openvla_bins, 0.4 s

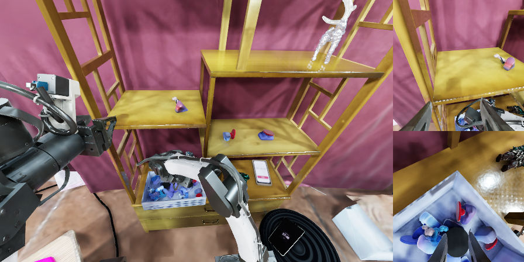R -37 227 743, 41 32 85, 84 22 -49, 23. L -226 -26 356, 9 -50 86, 100 8 -5, 57. Camera 724, 3 -78 -63

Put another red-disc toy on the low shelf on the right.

140 137 152 129 128 127 62 128 128 128 128 128 128 161
